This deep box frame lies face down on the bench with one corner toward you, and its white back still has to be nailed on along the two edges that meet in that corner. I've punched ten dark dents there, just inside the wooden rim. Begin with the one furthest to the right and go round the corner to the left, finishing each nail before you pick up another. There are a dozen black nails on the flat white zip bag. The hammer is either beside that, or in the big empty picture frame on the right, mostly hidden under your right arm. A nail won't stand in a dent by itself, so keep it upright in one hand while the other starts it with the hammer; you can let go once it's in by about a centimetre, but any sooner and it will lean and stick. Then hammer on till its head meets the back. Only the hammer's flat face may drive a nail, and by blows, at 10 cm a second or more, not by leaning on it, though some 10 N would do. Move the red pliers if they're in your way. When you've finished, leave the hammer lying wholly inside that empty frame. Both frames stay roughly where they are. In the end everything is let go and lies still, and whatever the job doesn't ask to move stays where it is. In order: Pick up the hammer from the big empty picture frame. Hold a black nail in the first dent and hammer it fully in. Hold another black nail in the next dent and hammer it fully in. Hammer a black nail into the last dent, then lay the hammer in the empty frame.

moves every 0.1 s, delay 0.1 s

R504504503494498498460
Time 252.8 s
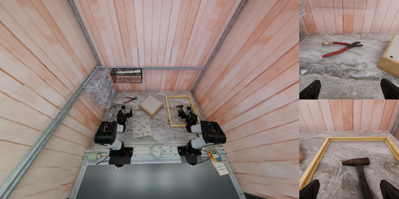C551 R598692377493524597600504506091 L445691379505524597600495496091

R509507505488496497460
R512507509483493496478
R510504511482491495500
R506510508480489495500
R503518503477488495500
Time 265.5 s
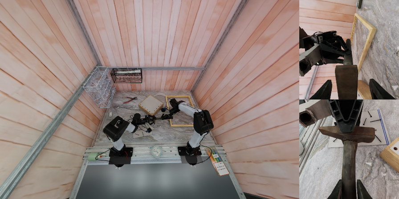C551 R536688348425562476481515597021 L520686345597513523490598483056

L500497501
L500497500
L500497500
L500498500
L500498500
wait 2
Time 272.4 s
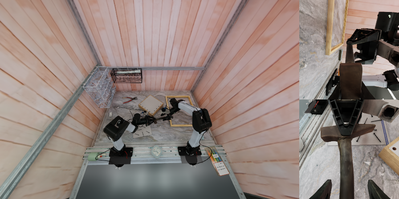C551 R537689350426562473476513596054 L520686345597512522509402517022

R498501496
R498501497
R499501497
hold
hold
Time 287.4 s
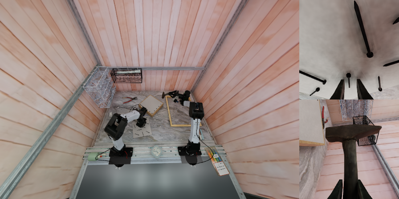C551 R562672421404496529507401509021 L490714338519598490551499586018

L499502499
L500502499
L500502499
L500502499
L499502499
L499502500
L499502500
L500502499
L500502499
L500502499500500500482
L499502499500500500482
L500502500500500500493
hold
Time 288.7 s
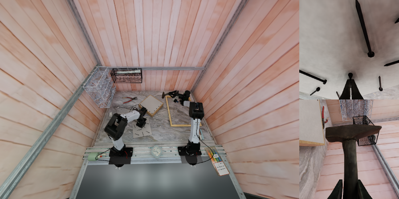C551 R562672421404496529507401509021 L490714338520597490551499586001

hold
L499502500
R501500500 L499490501
R502501500502500500490 L499479501
L500468502506505502499
L501457504513509503499
L505451510520513504499
L509448514523516504499
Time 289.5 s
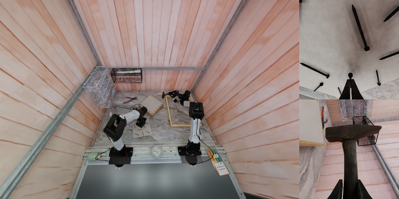C551 R562672421404495529508401509021 L490708338516599495556495583001

R500502500 L512454521523516505499
R500503500 L512460525523516505499
R501504500 L514464529524516506499
R501504500 L517466531525516505499
R500504501 L521465535527516504499
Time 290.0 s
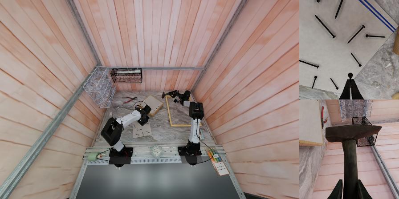C551 R562671420404495529507400506021 L494700343511599513571483569001

R500505501 L523466538527516503499
R500505501 L524466540527517503499
R500504501 L525467541528517504499
R500502500 L526468541528517504499
L527467540528517504499
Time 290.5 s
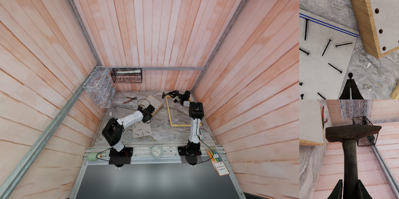C551 R562672421404495529507401507021 L502695354510592537586473544001

L528464542529517503499
L529461543529517502499
L530460543530517502499
L530459542530517502499
L531459541530517502499
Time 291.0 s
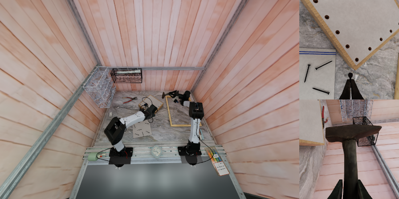C551 R562672421404495529507401507021 L509691365515581556594471517001

L531458541530517502499
L531459540530517502499
L530459539530517502499
L530458538531517502499
L528457538531516502499
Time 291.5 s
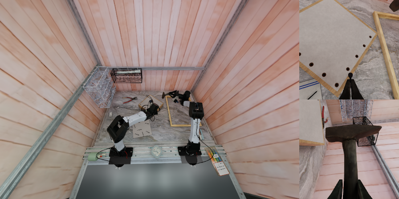C551 R562672421404495529507401507021 L519686376525566571596476488001

L529456537531516501499
L529455538531516500499
L528455538531517500499
L529455538531518499499
L531454538532518499499
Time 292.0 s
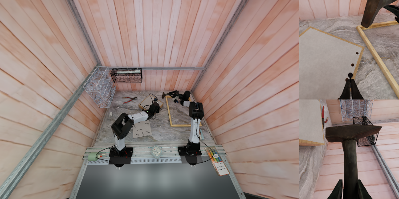C551 R562672421404495529507401507021 L527685387536550579593489464001

L533452537533519498499
L534450538528514496499
L534448538522510493499
L531453534518506491499
L526463529515504491499
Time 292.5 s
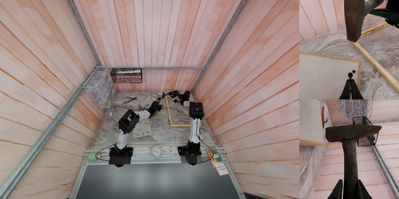C551 R562672421404495529507401507021 L536686398547538580586500450001

L517472520512502492499
L511474514510501493499
L508470511511501492499
L508466511512501491499
L507469511512501491499
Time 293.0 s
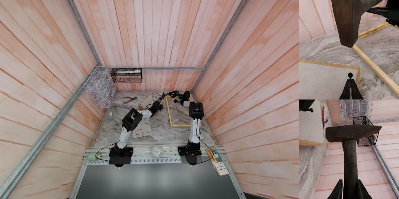C551 R562672420404495529507401507021 L539690401548536580586501449001

L506475509510501492499
L505478508509501493499
L505475508509501493499
L505475508509501493499
L505475508509501493499
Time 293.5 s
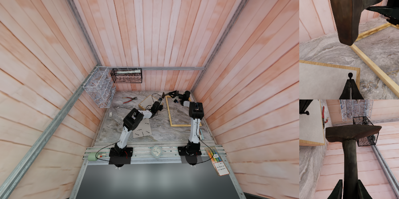C551 R562673420404495529507401508021 L539693401548535580586501449001

L504477507509501493499
L504478507509501494499
L504476507509501494499
L505472508509501494499
L504471508508501494499
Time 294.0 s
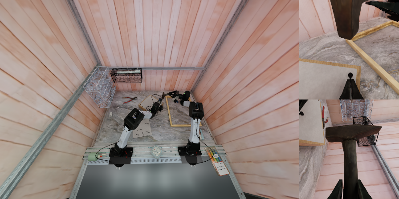C551 R562673420404495529507401508021 L539695401548534581586501449001

L504471507508501494499
L504471507508501494499
L504471507508501494499
L504473507507501494499
L504476506506500495499
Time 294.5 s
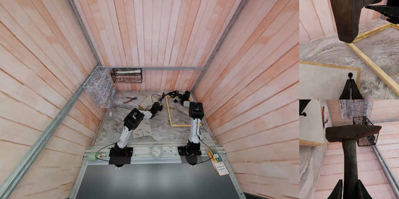C551 R562673420404495529507401508021 L539694402549532581586501448001

L504480504505500496499
L503483503504500497499
L503487502503500498499
L502491501
L501494500
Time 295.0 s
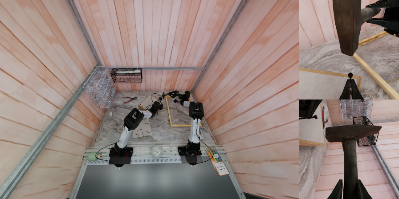C551 R562673420404495529507401508021 L540689403550526582585500448001

L500497499
L500498499
L500498499
L500498499
L500498499
L500498499
L499498499
L499498500
L499498500
L499498499
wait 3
L499503500
